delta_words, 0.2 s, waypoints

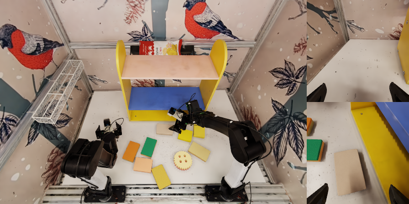R 118 803 500, -66 70 28, 34 -6 94, 94. L -282 782 467, -34 17 92, 94 12 33, 94. Camera 898, -1 77 64, 100 1 0

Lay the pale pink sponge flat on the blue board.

R left 13 down 27 near 9 tipnear 3 ccw 4
